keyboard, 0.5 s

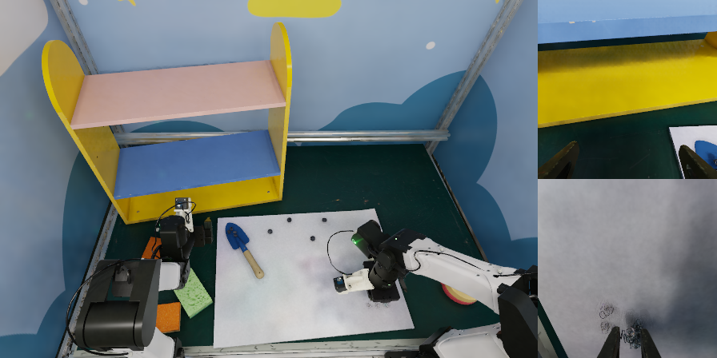R 289 840 303, 2 100 -3, -6 3 100, 16. L -214 808 504, 1 46 89, 100 -3 0, 92. Camera 875, 1 77 64, 100 -2 0

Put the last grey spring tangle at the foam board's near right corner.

R> a2 f8 w2 x4
